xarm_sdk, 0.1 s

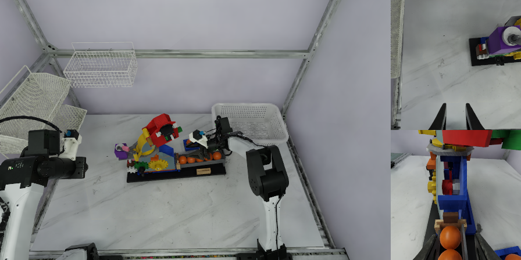R 416 -30 119, -4 94 -34, 100 6 6, 44. L 249 324 267, 52 -1 -85, 0 -100 1, 22. Camera -120 -41 891, 65 -2 -76, -2 -100 1
right.set_servo_cartesian([416.4, -30.5, 119.2, 170.6, -69.6, 102.1])
right.set_gripper_position(401)
left.set_servo_cartesian([249.0, 323.8, 267.3, 179.6, -31.3, 0.1])
left.set_gripper_position(196)

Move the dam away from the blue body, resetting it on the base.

right.set_servo_cartesian([411.1, -26.1, 112.4, 180.1, -72.1, 94.8])
left.set_servo_cartesian([249.0, 323.8, 267.2, 179.6, -31.3, 0.1])
left.set_gripper_position(190)
